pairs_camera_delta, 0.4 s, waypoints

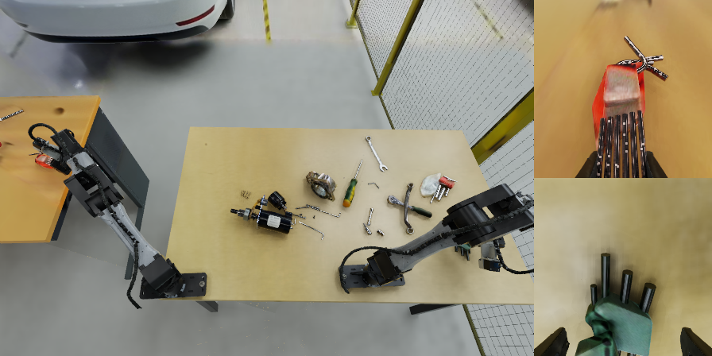R 667 213 949, -4 52 85, -99 -12 3, 80. L -813 -59 1107, -84 10 54, 23 -82 52, 32. Camera 957, 1 -52 -86

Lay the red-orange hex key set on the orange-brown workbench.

R: position x=+2 y=+9 z=+21 rotation rx=+0.5 ry=+1.0 rz=-1.2 grip=+1 | L: position x=+0 y=+4 z=+8 rotation rx=+0.4 ry=-0.1 rz=+0.4 grip=-32
